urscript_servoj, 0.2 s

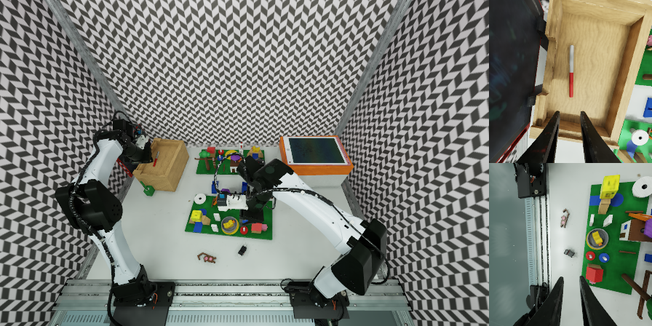R joints 41 94 90 -79 -25 -45, 188 -42 207, -19 40 -90, 98 0 -21, 21. L joints 12 122 117 -62 2 8, 493 401 167, 38 3 -92, 6 -100 0, 28. Camera -47 -54 795, 64 1 -77, 0 -100 -1
servoj([0.7129, 1.6369, 1.5777, -1.3733, -0.4382, -0.7803]) # right
rq_move(195) # right
servoj([0.2089, 2.1232, 2.0448, -1.0803, 0.0366, 0.1375]) # left
rq_move(178) # left

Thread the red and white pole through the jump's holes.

rq_move(196) # right
servoj([0.2082, 2.1225, 2.0331, -1.0768, 0.0385, 0.1366]) # left
rq_move(176) # left
